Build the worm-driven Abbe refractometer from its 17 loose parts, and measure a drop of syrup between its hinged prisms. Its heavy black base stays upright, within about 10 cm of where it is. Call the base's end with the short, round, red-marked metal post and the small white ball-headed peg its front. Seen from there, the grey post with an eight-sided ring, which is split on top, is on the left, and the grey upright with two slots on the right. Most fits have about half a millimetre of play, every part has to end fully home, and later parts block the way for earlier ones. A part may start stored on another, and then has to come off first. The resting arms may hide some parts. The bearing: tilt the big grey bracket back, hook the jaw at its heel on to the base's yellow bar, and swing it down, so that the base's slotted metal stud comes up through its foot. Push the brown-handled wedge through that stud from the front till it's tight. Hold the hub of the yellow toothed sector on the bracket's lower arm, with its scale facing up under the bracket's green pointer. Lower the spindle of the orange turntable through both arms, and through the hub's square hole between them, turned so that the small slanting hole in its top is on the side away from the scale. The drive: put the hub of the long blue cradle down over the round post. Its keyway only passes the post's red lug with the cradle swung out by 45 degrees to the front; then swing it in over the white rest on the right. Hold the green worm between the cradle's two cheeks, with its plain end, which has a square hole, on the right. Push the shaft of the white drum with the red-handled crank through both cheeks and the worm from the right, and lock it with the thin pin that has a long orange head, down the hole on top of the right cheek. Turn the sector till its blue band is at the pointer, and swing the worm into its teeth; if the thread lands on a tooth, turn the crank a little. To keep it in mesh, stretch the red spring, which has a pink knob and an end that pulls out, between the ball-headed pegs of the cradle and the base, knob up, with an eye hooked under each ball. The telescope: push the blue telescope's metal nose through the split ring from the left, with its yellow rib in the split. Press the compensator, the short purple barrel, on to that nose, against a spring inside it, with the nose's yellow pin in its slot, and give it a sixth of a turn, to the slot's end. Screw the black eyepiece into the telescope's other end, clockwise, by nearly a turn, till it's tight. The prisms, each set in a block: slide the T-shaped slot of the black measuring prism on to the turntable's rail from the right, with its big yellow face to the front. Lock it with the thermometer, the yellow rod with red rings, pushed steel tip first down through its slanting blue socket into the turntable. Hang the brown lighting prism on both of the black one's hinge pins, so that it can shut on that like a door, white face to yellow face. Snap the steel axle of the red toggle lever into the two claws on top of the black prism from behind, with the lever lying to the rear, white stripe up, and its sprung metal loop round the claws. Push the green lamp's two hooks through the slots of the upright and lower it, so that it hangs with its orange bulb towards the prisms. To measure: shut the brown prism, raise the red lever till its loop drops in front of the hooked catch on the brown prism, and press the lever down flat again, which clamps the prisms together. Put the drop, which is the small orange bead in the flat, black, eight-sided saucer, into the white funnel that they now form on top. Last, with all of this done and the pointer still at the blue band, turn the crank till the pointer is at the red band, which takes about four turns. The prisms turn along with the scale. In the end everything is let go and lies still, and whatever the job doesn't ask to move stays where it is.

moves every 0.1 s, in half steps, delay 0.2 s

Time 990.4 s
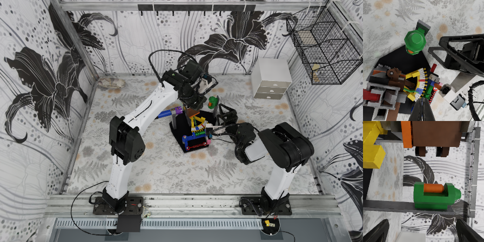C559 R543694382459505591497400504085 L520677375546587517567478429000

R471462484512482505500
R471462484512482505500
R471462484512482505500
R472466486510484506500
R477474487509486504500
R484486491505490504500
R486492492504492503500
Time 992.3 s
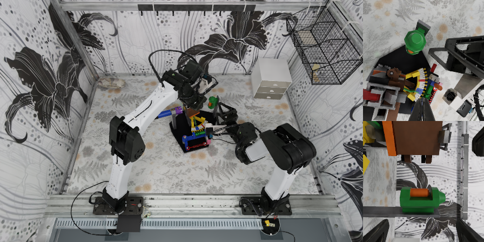C559 R541689381454499589499400499085 L520677375546587517567478429000

R491502496
R491502496
R491502496
R491502496
R491502496
R491502496
R491502496
R494502497
R494502497
R497502499
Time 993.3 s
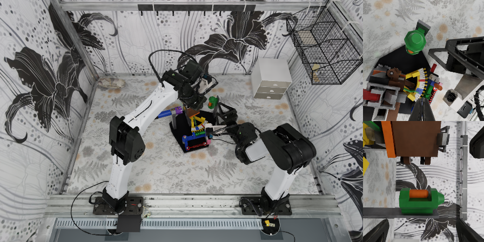C559 R540689381453499588499400498085 L520677375546587517567478429000

hold
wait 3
L486472499
L471446497
L448412505504494498500
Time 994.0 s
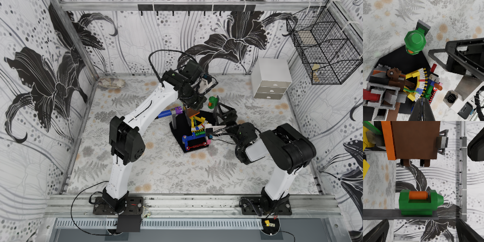C559 R540689381453499588499400498085 L520677375546587517567478429000

L429402516506490499500
L417438527502484504514
L415476537499482510505
L421512543494480515500
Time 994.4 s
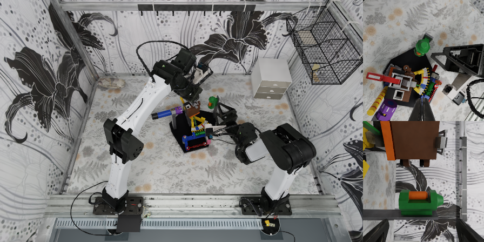C559 R540689381452499588500400498085 L512660379548584525570480431002

L427536549492478515500
L427546554492478515507
L428548555492476515507
L428554555492476515508
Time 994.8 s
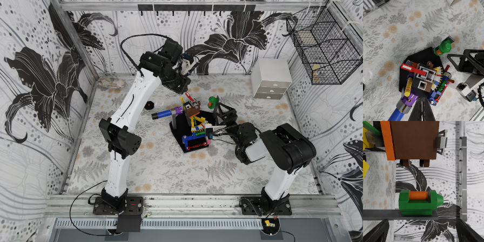C559 R540689381452499588500400498085 L501661386542586529578482440001

L429558554492476515505
L430556552494476515500
L429562550494476515505
L430570552494474515505
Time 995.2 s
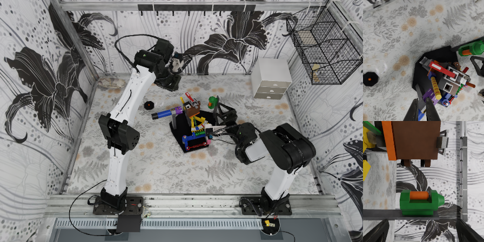C559 R540689381452499588500400499085 L490667394533589531585486449008

L428574553493474513500
L429574550493474513505
L429574545493476513505
L430574543493476513500
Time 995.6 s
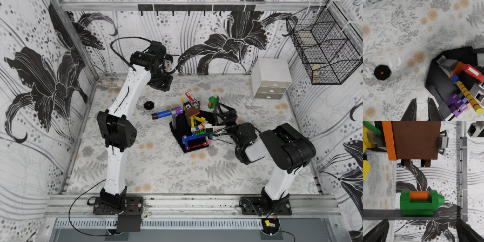C559 R540689381452499588500400499085 L479677400524592530591490460015

L451554531496482509500
L451558527496482509505
L447564524496482509505
L438572525494480510500
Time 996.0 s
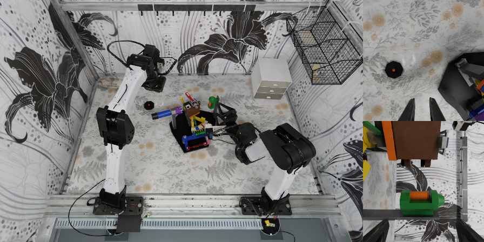C559 R540689381452499588500400499085 L471685404517594530595493468019

L432574526494480510500
L433578527497480511500
L447572520496484509500
L452576517496486509500
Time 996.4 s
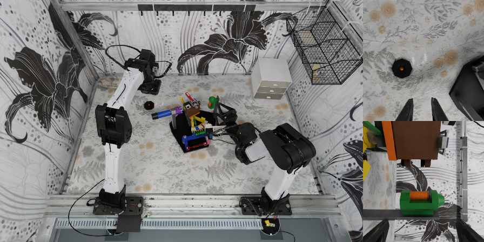C559 R540689381452499588500400499085 L463694407511595528597495476021

L458572516497488506500
L464560513497490506500
L467558511498490505500
L472556511498492505500
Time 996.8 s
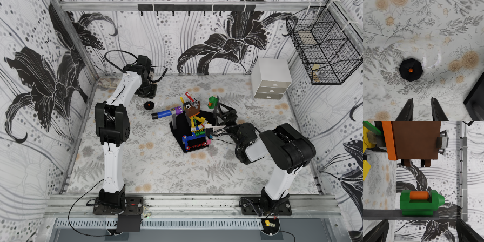C559 R540689381452499588500400499085 L457703408508596526598498481021

L474554507497494504500
L478546510497494504500
L480542509497494504500
L482542505497494504500
